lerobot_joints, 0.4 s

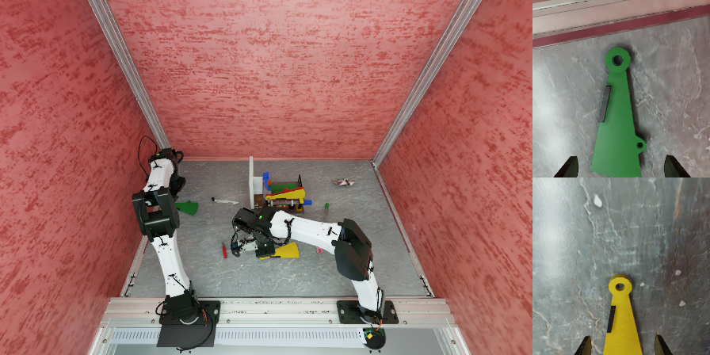R joints 63 120 100 -68 3 -39, 195 57 86, 6 2 -100, 98 20 6, 46. L joints 15 129 114 -70 -10 -63, 438 454 88, 4 20 -98, 98 -20 1, 60. Camera -126 56 892, 64 -1 -77, 0 -100 1
{"right_j1.pos": 62.9, "right_j2.pos": 119.5, "right_j3.pos": 100.0, "right_j4.pos": -67.9, "right_j5.pos": 2.6, "right_j6.pos": -38.8, "right_grip.pos": 48, "left_j1.pos": 15.1, "left_j2.pos": 129.1, "left_j3.pos": 114.4, "left_j4.pos": -69.8, "left_j5.pos": -10.1, "left_j6.pos": -63.2, "left_grip.pos": 63}

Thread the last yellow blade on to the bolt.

{"right_j1.pos": 62.3, "right_j2.pos": 117.4, "right_j3.pos": 94.2, "right_j4.pos": -58.4, "right_j5.pos": 0.1, "right_j6.pos": -40.8, "right_grip.pos": 49, "left_j1.pos": 15.2, "left_j2.pos": 129.4, "left_j3.pos": 108.7, "left_j4.pos": -62.3, "left_j5.pos": -10.4, "left_j6.pos": -63.5, "left_grip.pos": 65}
